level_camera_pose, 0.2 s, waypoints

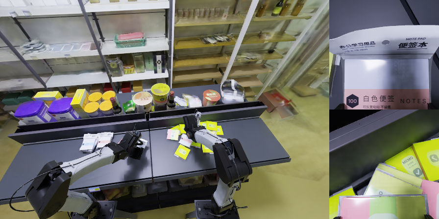R 206 770 500, 34 67 66, 91 -4 -42, 76. L -184 791 342, 14 89 43, 94 2 -35, 76. Camera 854, -1 76 65, 100 1 0
R551693375534567566591496458076 L454698336514589543594502465076

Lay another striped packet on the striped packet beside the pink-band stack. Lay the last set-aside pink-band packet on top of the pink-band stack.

R551689376534566567591497458035 L455695337516588546594501465034
